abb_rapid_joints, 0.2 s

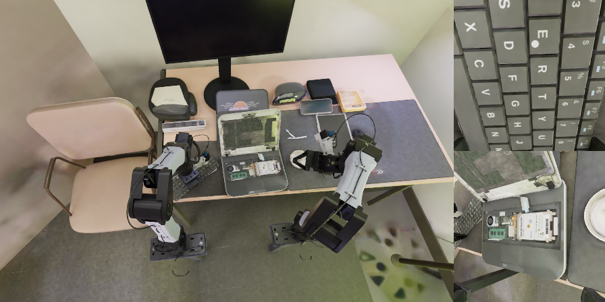R joints -42 73 58 -80 -45 -36, 212 -260 178, 43 56 -70, 3 -79 -61, 92. L joints -11 98 55 -47 0 46, 268 180 15, -1 1 -100, -83 -55 0, 90. Camera -113 38 968, 46 -3 -89, -11 -99 -2
T_ROB_R: MoveAbsJ [-41.9,72.6,58.1,-79.9,-45.2,-36.1], vmax, fine, tool0;
T_ROB_R: g_MoveTo 92.2;
T_ROB_L: MoveAbsJ [-10.8,98.3,54.6,-47.1,-0.4,45.5], vmax, fine, tool0;
T_ROB_L: g_MoveTo 89.6;

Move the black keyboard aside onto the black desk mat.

T_ROB_L: MoveAbsJ [-9.5,93.8,60.2,-55.2,-0.4,46.3], vmax, fine, tool0;
T_ROB_L: g_MoveTo 78.7;
